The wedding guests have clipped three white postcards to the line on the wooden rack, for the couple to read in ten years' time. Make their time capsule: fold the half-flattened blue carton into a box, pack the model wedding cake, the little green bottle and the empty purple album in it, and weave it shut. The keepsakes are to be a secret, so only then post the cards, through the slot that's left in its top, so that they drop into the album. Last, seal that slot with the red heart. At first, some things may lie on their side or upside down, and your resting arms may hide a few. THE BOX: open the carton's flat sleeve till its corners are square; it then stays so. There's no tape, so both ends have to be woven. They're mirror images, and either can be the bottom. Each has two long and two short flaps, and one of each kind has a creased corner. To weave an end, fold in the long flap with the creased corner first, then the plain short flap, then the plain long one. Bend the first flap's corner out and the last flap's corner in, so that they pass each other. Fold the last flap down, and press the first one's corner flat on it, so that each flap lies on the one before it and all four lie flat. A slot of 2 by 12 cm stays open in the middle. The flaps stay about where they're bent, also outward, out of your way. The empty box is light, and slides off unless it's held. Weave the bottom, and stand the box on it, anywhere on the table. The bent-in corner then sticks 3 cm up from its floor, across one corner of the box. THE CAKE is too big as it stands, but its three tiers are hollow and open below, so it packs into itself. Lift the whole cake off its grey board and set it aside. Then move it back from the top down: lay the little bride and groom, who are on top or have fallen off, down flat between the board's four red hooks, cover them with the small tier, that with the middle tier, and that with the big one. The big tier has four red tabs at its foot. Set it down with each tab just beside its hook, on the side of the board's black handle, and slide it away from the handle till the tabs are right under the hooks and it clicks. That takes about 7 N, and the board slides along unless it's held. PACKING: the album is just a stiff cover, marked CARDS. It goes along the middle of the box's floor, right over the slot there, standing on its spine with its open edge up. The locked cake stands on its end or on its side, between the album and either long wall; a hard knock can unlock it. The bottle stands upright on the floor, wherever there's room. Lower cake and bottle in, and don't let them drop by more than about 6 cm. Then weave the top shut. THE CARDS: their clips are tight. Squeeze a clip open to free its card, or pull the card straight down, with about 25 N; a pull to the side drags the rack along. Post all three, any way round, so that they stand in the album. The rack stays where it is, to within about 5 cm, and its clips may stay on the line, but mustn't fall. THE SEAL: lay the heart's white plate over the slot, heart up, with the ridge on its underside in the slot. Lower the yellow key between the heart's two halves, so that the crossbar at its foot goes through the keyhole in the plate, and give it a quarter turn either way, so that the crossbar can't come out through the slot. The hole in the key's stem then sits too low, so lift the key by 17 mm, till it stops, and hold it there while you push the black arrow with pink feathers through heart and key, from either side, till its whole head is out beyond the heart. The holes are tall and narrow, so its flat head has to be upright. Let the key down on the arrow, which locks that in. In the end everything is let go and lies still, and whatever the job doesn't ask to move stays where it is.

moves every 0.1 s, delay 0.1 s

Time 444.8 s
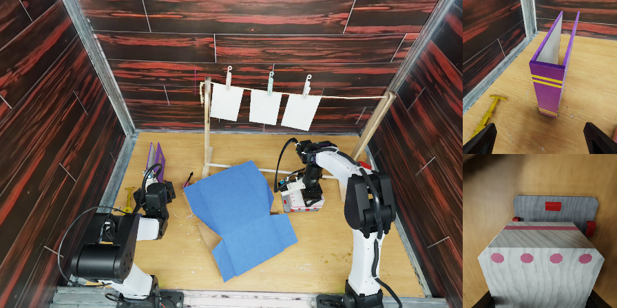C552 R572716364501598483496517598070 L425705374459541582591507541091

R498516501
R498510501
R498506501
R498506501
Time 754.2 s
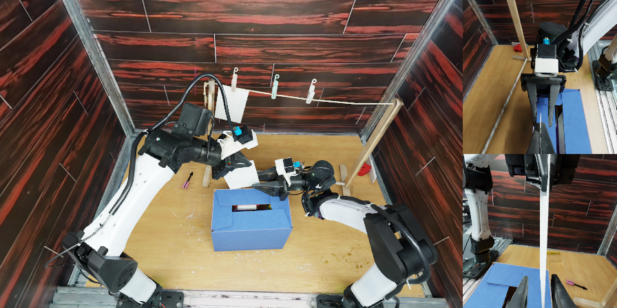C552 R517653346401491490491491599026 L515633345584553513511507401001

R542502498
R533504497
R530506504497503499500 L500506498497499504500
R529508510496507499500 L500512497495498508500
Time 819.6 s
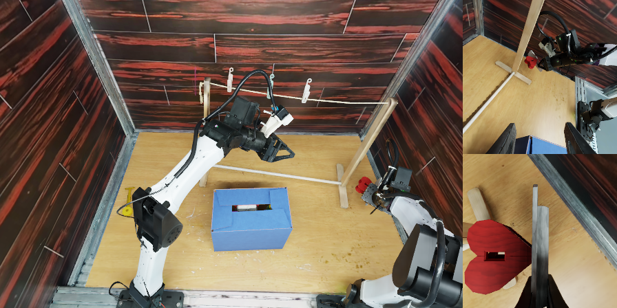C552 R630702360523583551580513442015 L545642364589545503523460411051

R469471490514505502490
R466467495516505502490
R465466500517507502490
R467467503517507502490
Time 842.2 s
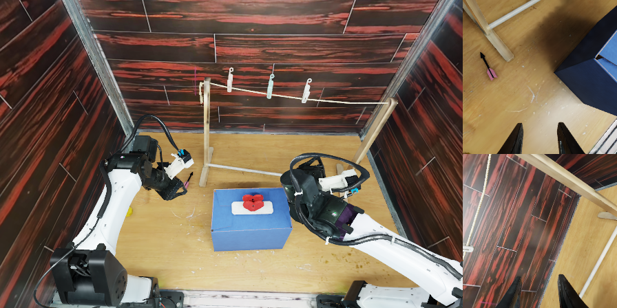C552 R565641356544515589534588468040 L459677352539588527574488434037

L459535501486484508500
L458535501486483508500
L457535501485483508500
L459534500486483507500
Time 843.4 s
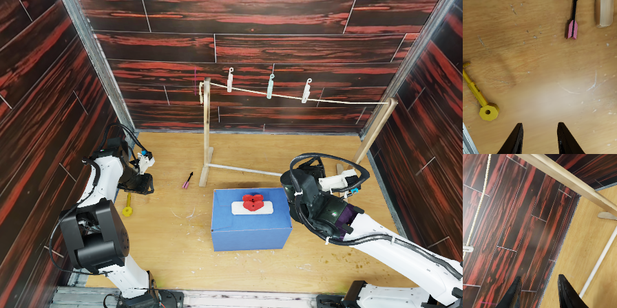C552 R565641356544515589534588468040 L424695362514598517598489482037

L459526497486483506500
L458527496485483506500
L459526495485482506500
L461526494485483506500
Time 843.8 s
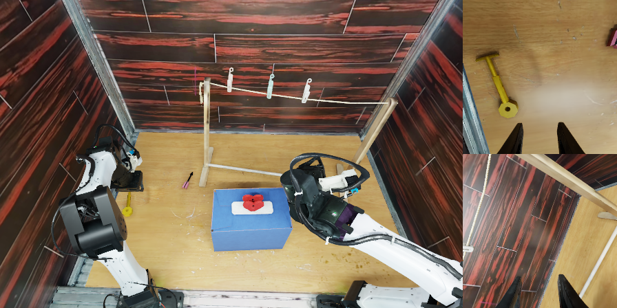C552 R565641356544515589534588468040 L412700366506599513600494500037

L467526492486486505500
L474525493488489504500
L479524492490492503500
L483522492491493502500
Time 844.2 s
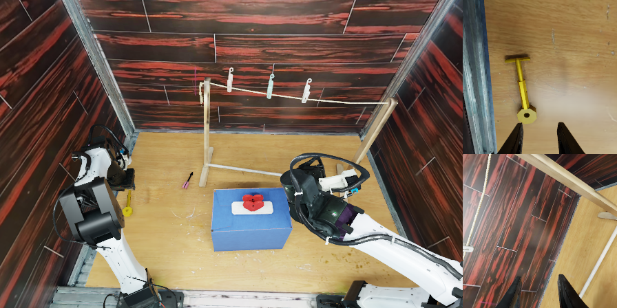C552 R565641356544515589534588468040 L403704368502600509599497512037

L485520492491495502500
L486519493492495502500
L489517492492497502500
L491518489491497501500
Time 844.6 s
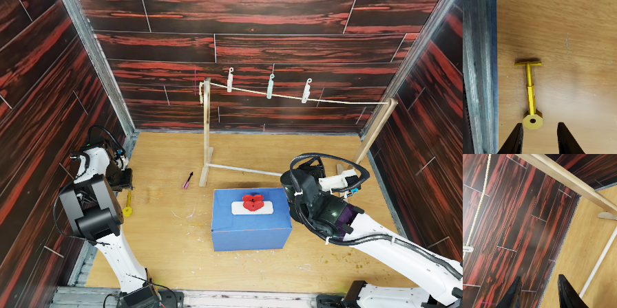C552 R565641356544515589534588468040 L400707370501600508599498516037

L492520487490498501500
L492522486490498500500
L493522485490498500500
L494519486490498500500
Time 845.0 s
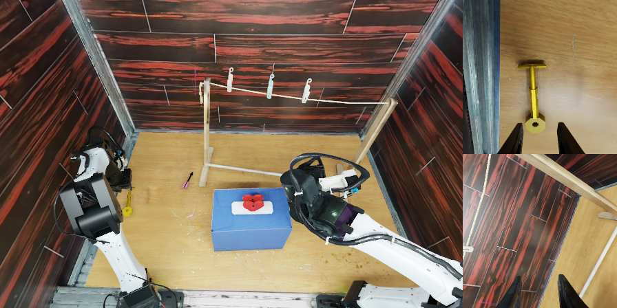C552 R565641356544515589534588468040 L399709370501600507599498517037

L496516486491498500500
L497515487491499500500
L497514487492499500500
L497514487492499500500
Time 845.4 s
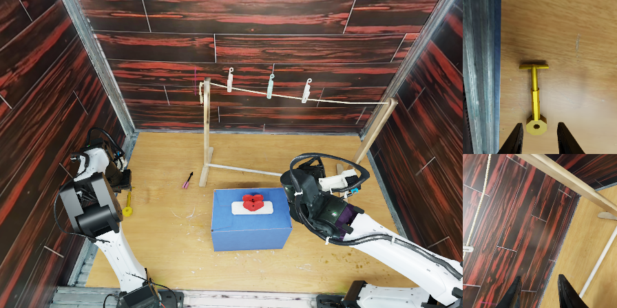C552 R565641356544515589534588468040 L399710370501600506598498517037

L497512488493499500500
L498508490494499500500
L500504492496500500500
L502501495
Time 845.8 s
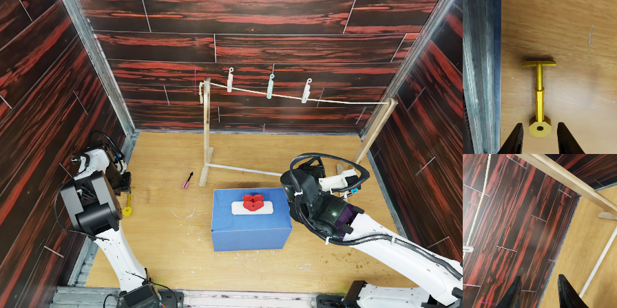C552 R565641356544515589534588468040 L397713367500600500598500518037

L502500498
L502500499
hold
hold
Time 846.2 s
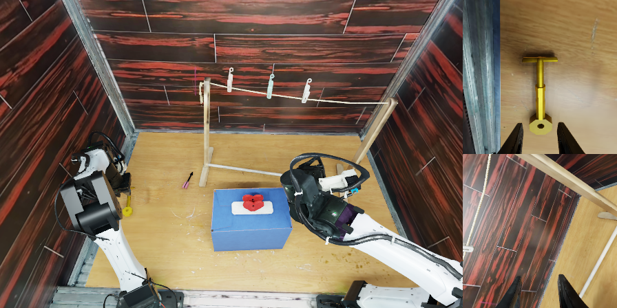C552 R565641356544515589534588468040 L398713367500600499598500518037

hold
L505513498499501499500
L509523496498501499500
L510528495497501499500
L506528499
L503524504
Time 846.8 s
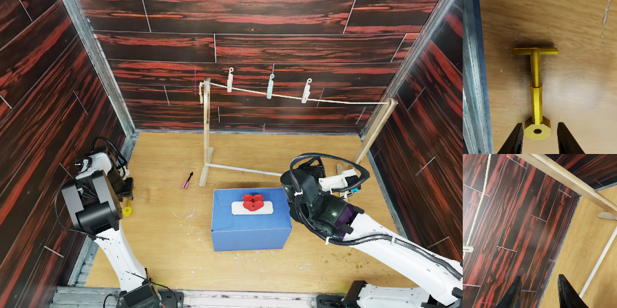C552 R565641356544515589534588468040 L400719364502600495598499518037

L500521505
L500515505
L500512505
L500511504
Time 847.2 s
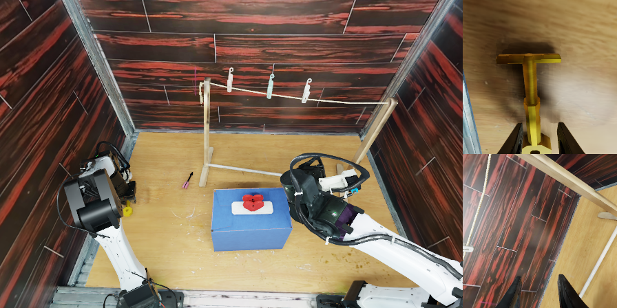C552 R565641356544515589534588468040 L400724364502600496598499518037

L501509503
L501507502
L501506502
L501506502
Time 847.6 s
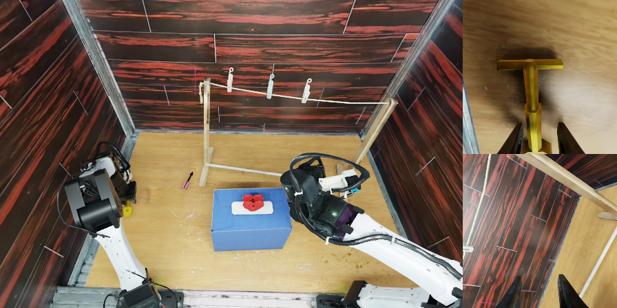C552 R565641356544515589534588468040 L400724364501600497598499518037

L499505503
L497503504501500501500
L494502505502499502500
L492500507502499502500
L493500507502499502500
L494500507502499502492
L495500506502499502492
L496500505502500501484
L497500505502500501484
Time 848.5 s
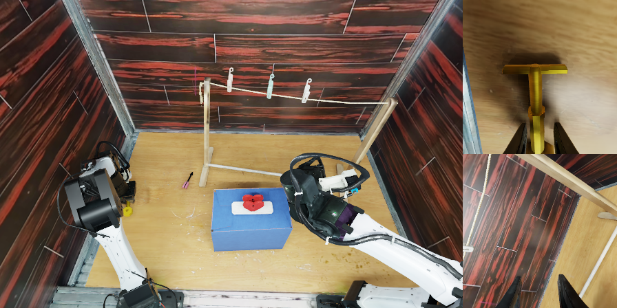C552 R565641356544515589534588468040 L399724365500600497598500518024

L497500505502500501485
L497500504501500501489
L497500503501500500490
L498500502501500500491
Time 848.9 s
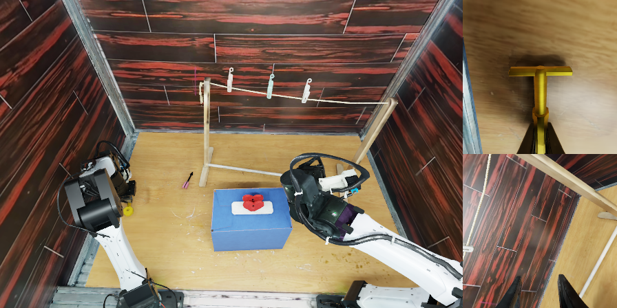C552 R565641356544515589534588468040 L399724366500600498598501518012

L499500501500500500495
L499500500500500500495
L499500500500500500495
hold
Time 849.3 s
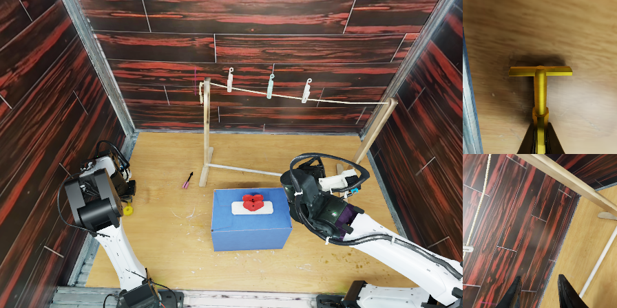C552 R565641356544515589534588468040 L398724366500600498598501518012

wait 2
R488493499504496498500 L502493496498500499490
R475486497507492497500 L505487491496499498490
R463486492509488495500 L512478492497495495490
R458485488509486496500 L521471491497491492490
R461486487508487496500 L525467491498488490490
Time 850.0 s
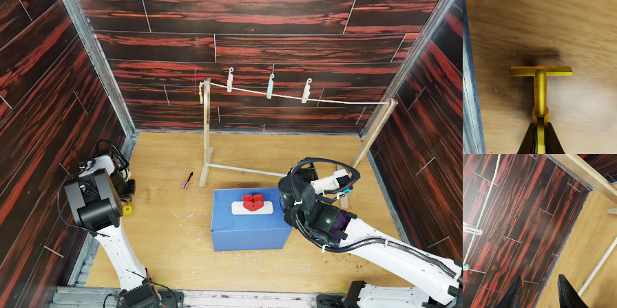C552 R555641354533508594543587477040 L399722365502600495598499521012

R462487486508487496500 L534461493500486488490
R460490486508486495500 L540456493501485487490
R460495486507486494500 L541453494502485488490
R458495487506485494500 L544451495502485487490
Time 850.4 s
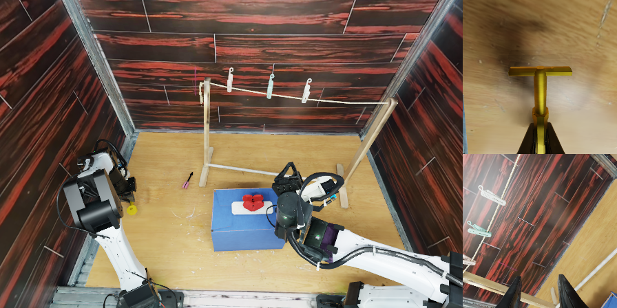C552 R542641350520501598552585488040 L406716363513599494593490535012

R457494486506484495500 L546452495502485486490
R456495486506483495500 L544454494501485486490
R454498486506482494500 L545454493501484486490
R453499486506481493500 L546454493501484486490
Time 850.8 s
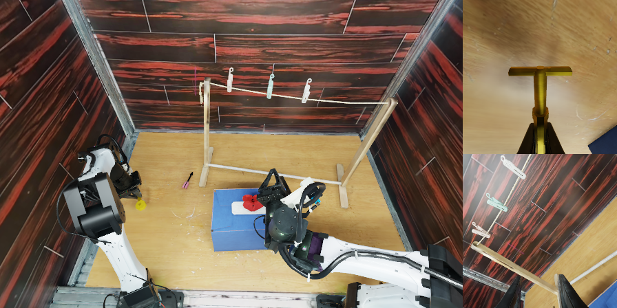C552 R530642346506497600559581499040 L416706363524597497586480547012

R453499486506481493500 L545454492501484486490
R452499485506480493500 L546455491501484485490
R450500484507480493500 L547456490501484485490
R450499484507480493500 L546458489500484485490
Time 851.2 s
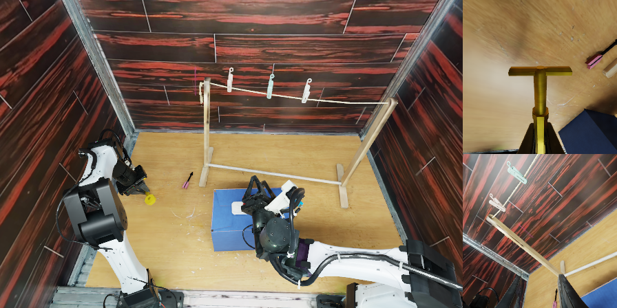C552 R515645342487493599566574514040 L428695363535594504574470560012

R449498483507480494500 L547459487499484484490
R449496483507479495500 L547460487499484483490
R449492483507480496500 L545462486498484484490
R452491487506481497500 L547461487498484483490
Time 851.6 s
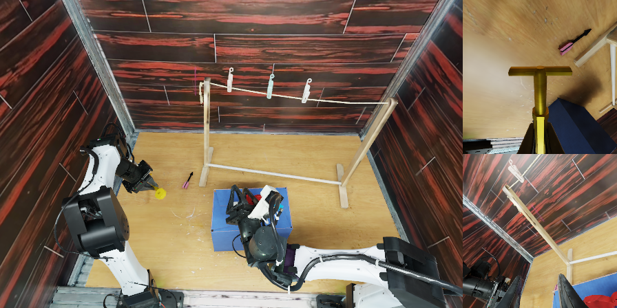C552 R503648338472492596570567526040 L437687362544589510562462569012

R455492491505483498500 L548460487499483483490
R461493494504485499500 L545462487499484484490
R470492497503489500500 L544461489499484484490
R478491500502493502500 L543460491500483483490
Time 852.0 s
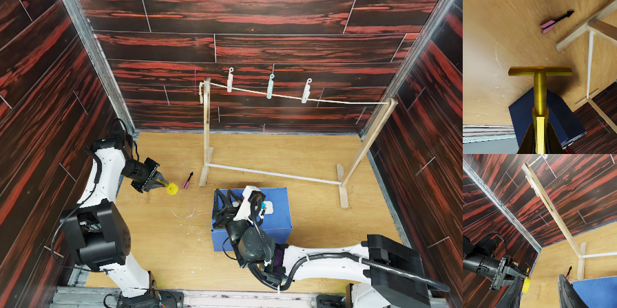C552 R493649337461492592569563535040 L449678360552584516546457578012

R485489503502496503500 L540463492500484484490
R488490502502497503500 L541462491500484483490
R490492500501496502500 L542461492501483483490
R492491499501497503500 L540463493501484484490
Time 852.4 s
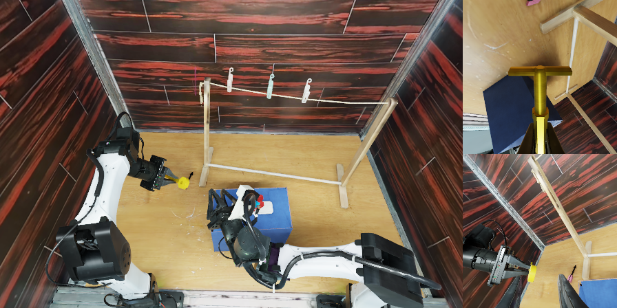C552 R490649337459491591569562537040 L459669359558578524528453584012

R493490499501497503500 L538464493501485485490
R493490500501497503500 L533465495501486486490
R493490499501497503500 L529470495501487487490
R494492500501497502500 L525474494501489488490
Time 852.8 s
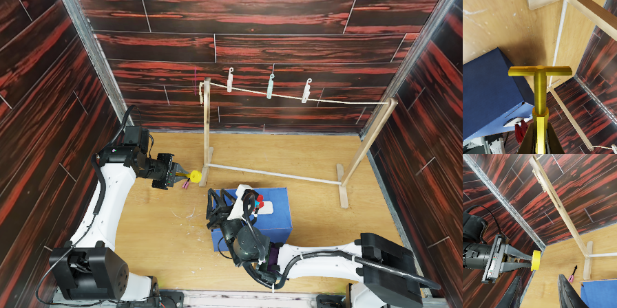C552 R489647337459490591568563538040 L469661358562571532511451587012

R496497500 L518479494502492491490
L514483492503496494490
L512486491503499496490
L512488488504501497490
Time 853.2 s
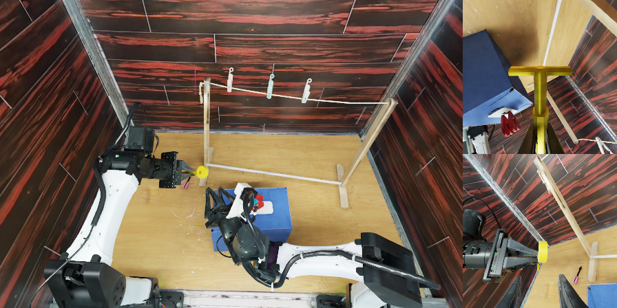C552 R488647337457490590567563539040 L473657357565568536503451587012

L511489487504502498490
L511489487504503498490
L511488487505503498490
L510489488504503498490
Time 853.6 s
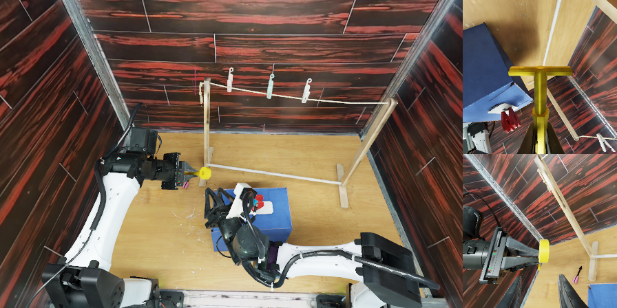C552 R488647337457490590566563540040 L476656356566567535504451587012

L508490489504502498490
L506490490504502498490
L505491491504501498490
L505491491504502499490
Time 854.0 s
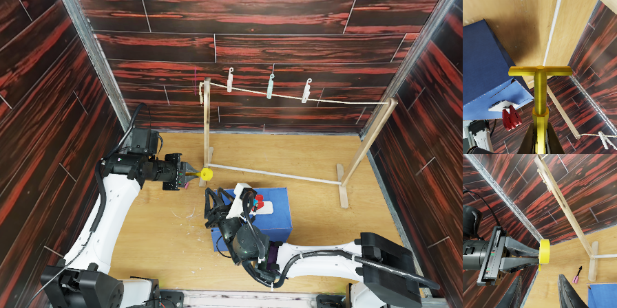C552 R488647337457490590566563540040 L476656355566566535504451587012

L505492492504502499490
L505492492504502499490
L504493493503501499490
L502495496
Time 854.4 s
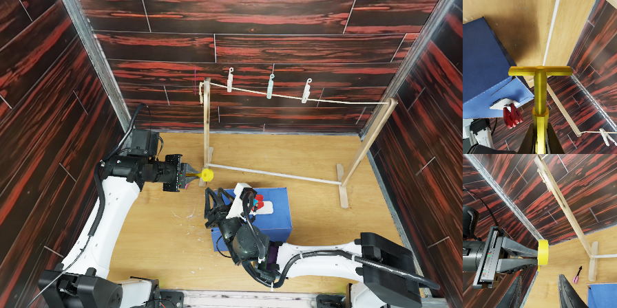C552 R488647337457490590566563540040 L477654353567565536505448586012

L501498499
hold
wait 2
R498497509499500502500
R496494517499500504500
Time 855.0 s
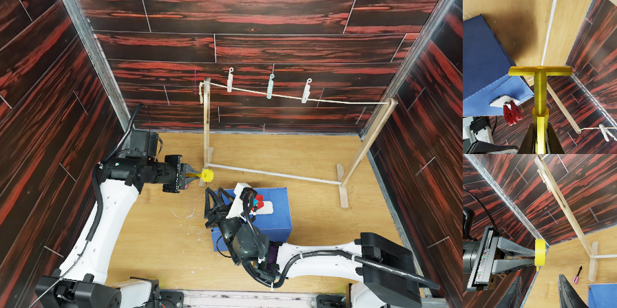C552 R488646338457489590566564539040 L477653352567565536504448585012

R494495518498499504500
R491500515
R489505511498497498500
R488506510499497497500
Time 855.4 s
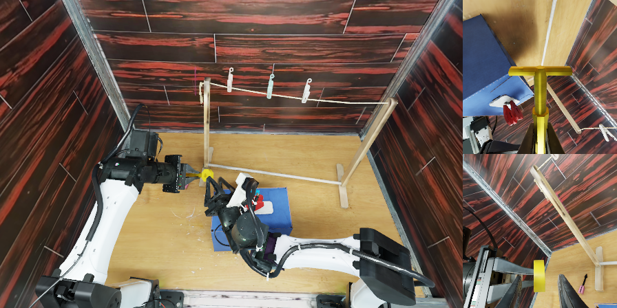C552 R488643344460487590562568538040 L477653352567565536504448585012

R489508508499497497500
R492508505499498497500
R492507504499498497500
R492505505499498497500
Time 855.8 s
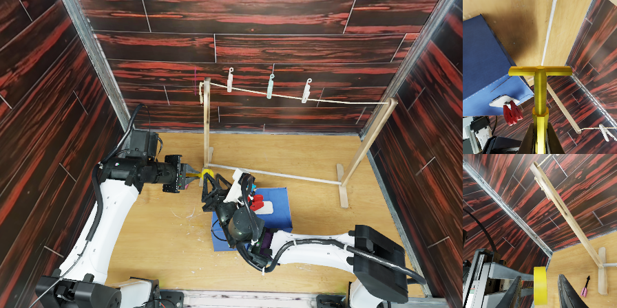C552 R486643347459487590562568538040 L477653352567565536504448585012

R492505507499498497500
R493506506499498497500
R493508503499498496500
R494508500499498496500
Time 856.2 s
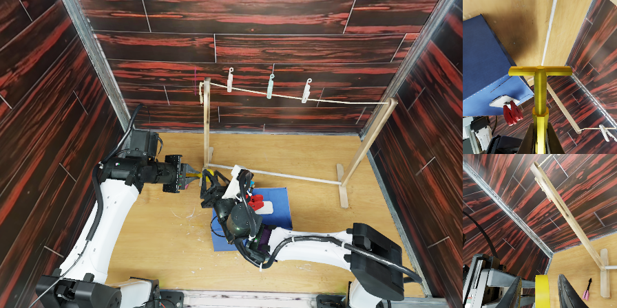C552 R485643349459487590562568538040 L477654353567565536504448585012

R494507499499498497500
R495507499499498497500
R496507499499498497492
R496506499499499497492
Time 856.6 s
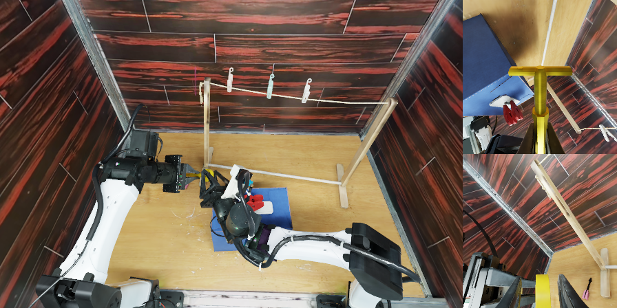C552 R485643349458488590563568539037 L477654353567565536504448585012

R498505500499499498484
R499503500500500499484
R500501500500500500484
R500500500500500500487
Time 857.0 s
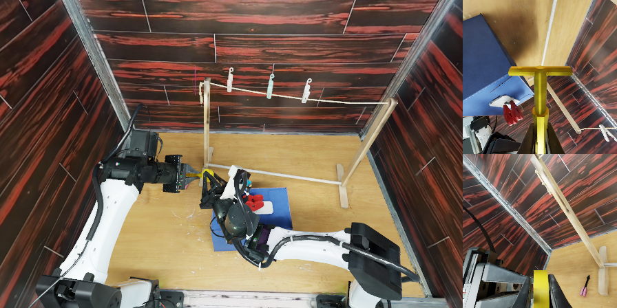C552 R484645349457489590564567538014 L477654353567565536504448585012

R500499499500500500490
R500499499500500501491
R500499499500500501495
R501498500500500501495
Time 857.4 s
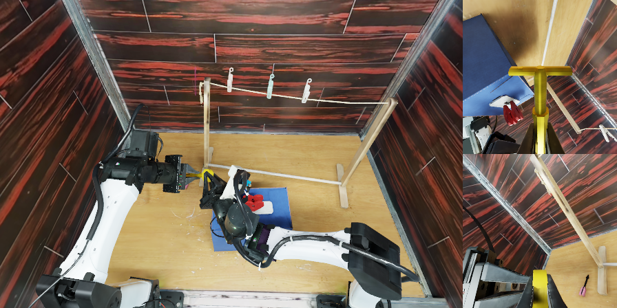C552 R484645349457490590564566538013 L477654353567565536504448585012

R501498500500500501495
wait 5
L500499500501500500525
L500499500501500500525
L500499500501500500520
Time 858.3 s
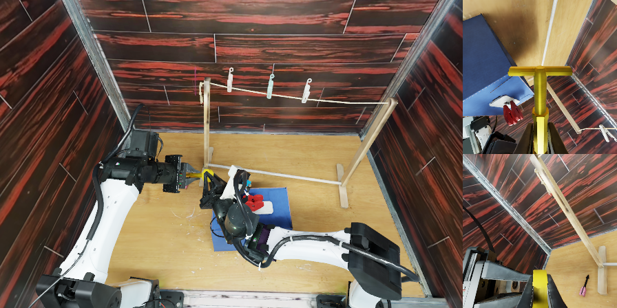C552 R484645349457490590564567538013 L478654353567565536504448585036

hold
hold
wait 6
L495497489497503500500
L490495478494505500500
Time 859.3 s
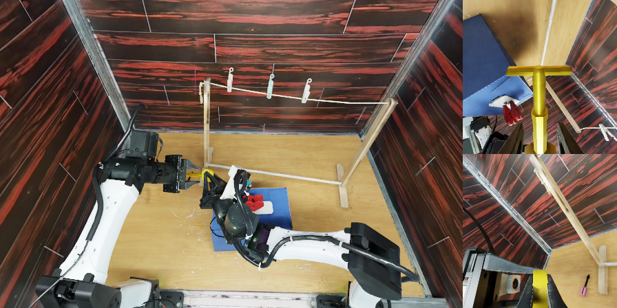C552 R484645349457490590564567538013 L478654352568564536505448585037

L480487475499507503500
L472479477505507506500
L470482482512509510500
L471490484516511514500
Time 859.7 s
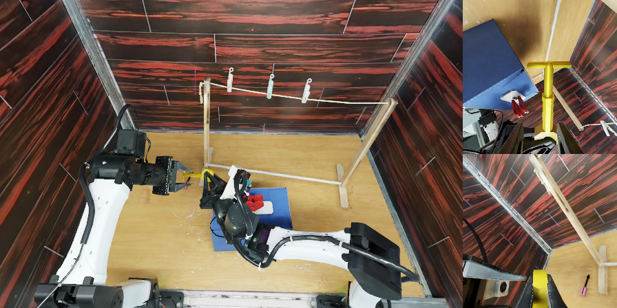C552 R484645349457490590564567538013 L469649348566566536509446584037

L475503485517513517500
L477512487518514519500
L478522489518515521500
L477530491518515522500
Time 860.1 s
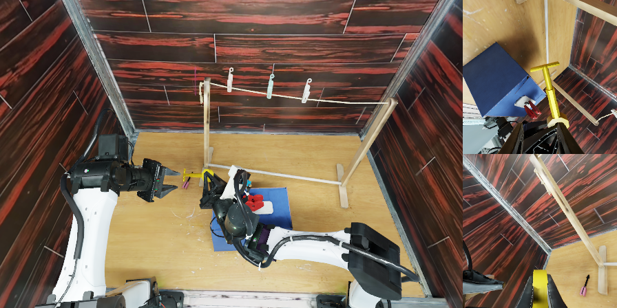C552 R484645349457490590564567538013 L462651343561568541526435571037

L476532498520514523500
L475534503521514524500
L475534511522513524500
L476533519522512525500
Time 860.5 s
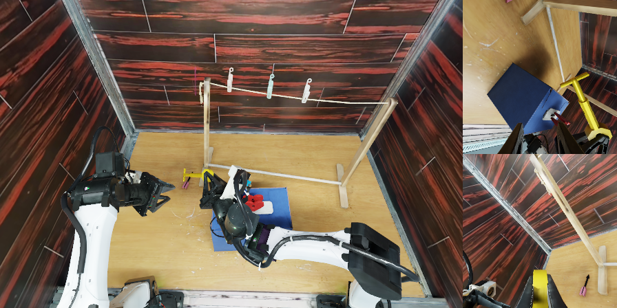C552 R484645349457490590564567538013 L456662341553571545546431556037

L479533528522511525505
L482531534523511525505
L485529538523511525500
L488526541523512525500
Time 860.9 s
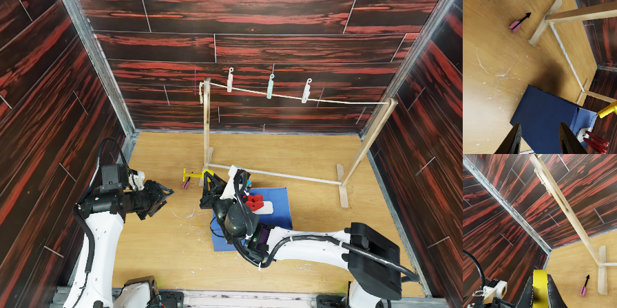C552 R484645349457490590564567538013 L452676346545573552564433539041

L491523543523512525500
L491523544522512524500
L491522542522512524500
L491520541522512524500
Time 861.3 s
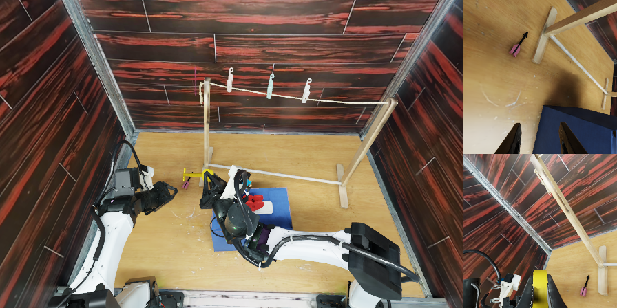C552 R484645349457489590564567538013 L452686356538571559579442519041

L492517539522512525500
L493516538522511525500
L493515536523511525500
L493514534523511525500
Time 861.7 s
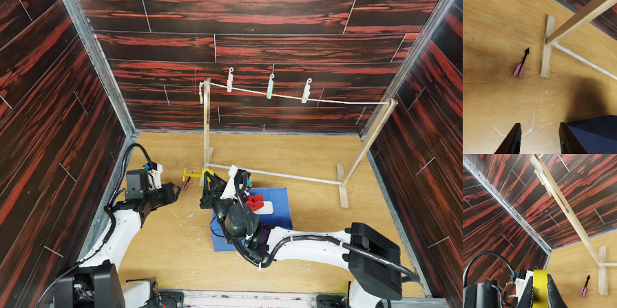C552 R484644349457489590564567538013 L452695363533567566590457499041

L492513532523511525500
L493512532524511525500
L493512530525511525500
L493512529525511525500
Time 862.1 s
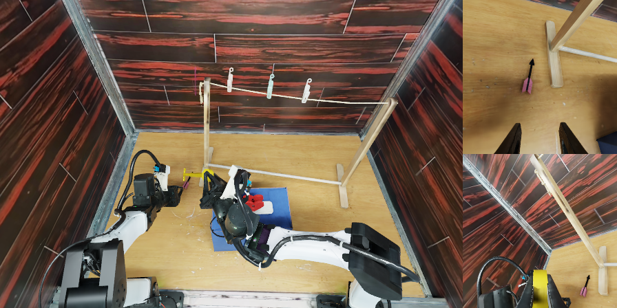C552 R484644349457489590564567538013 L451704369528562573596476483041

L494510527521509521500
L495507525517506517500
L496504522514504513500
L497502516511502510500
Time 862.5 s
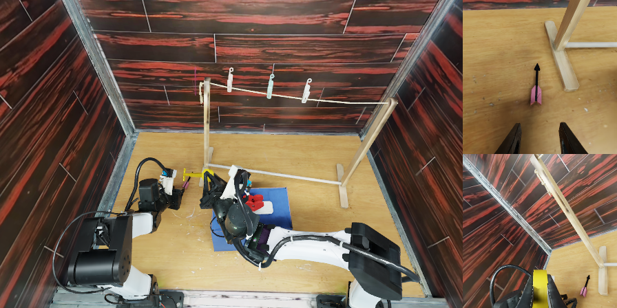C552 R484644349457489590564567538013 L450710374526556579596493473041

L497504511506501507500
L498505508503501505500
L498508506501501504500
L499510505500500503500
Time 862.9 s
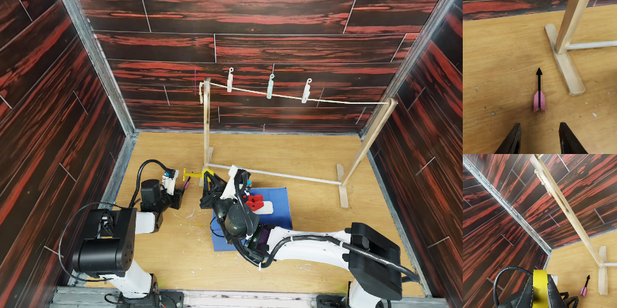C552 R484644349457489590564567538013 L450712375525554580596497471041

L499509504499500503500
L499509504
L499508504
L499507505
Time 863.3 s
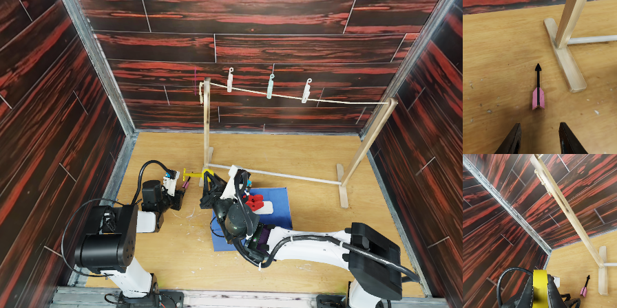C552 R484644349457489590564567538013 L451714375526556579596497471041

L498504505
L498502505
L498501504
L497502504
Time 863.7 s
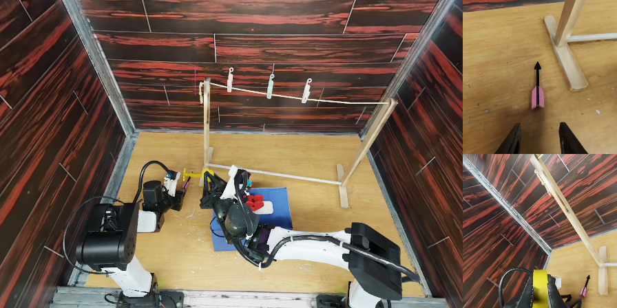C552 R484644349457489590564567538013 L451715375525556579596497471041

L498501504
L499501503
L499499503
L500498503
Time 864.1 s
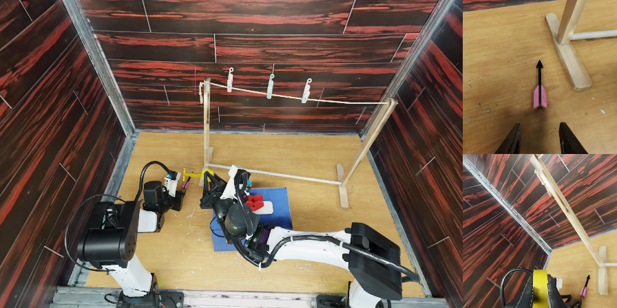C552 R484644349457489590564567538013 L450716376524556579596499471041

L500498502
L500498502
L500498501
hold
